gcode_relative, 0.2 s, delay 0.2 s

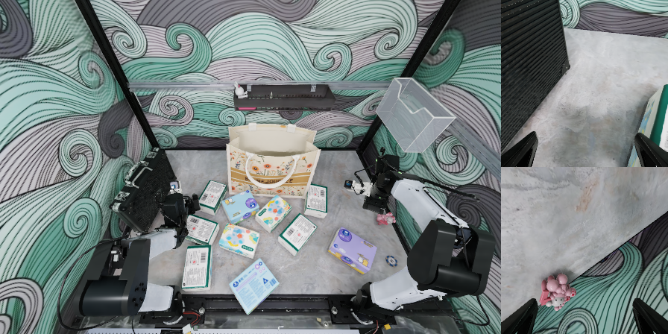R 362 -438 122, 31 -34 -89, 82 -38 43, 94. L 379 344 82, 85 23 -47, 25 -97 -3, 94. Camera -58 59 802, 65 0 -76, 0 -100 0

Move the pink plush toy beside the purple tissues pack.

T1 G91 G1 X-1.9 Y-11.5 Z-11.2 A-0.4 B6.7 C5.3 S93.8
